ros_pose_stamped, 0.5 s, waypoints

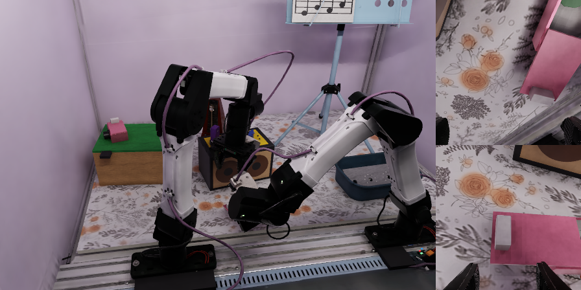R 108 120 65, 77 26 -59, 41 -90 14, 34. L 205 131 126, -8 12 -99, -75 -66 -2, 71. Camera -568 289 688, 84 -13 -52, -15 -99 1
right_pose: {position: {x: 0.1080, y: 0.1203, z: 0.0651}, orientation: {x: -0.863, y: -0.221, z: -0.452, w: 0.035}}
right_gripper: {position: 0.0336}
left_pose: {position: {x: 0.2053, y: 0.1306, z: 0.1260}, orientation: {x: -0.910, y: 0.409, z: 0.062, w: 0.038}}
left_gripper: {position: 0.0709}

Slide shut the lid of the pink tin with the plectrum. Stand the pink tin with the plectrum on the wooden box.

right_pose: {position: {x: 0.1079, y: 0.1204, z: 0.0651}, orientation: {x: -0.863, y: -0.222, z: -0.452, w: 0.035}}
right_gripper: {position: 0.0338}
left_pose: {position: {x: 0.2079, y: 0.0381, z: 0.0832}, orientation: {x: -0.858, y: 0.495, z: 0.116, w: 0.068}}
left_gripper: {position: 0.0717}
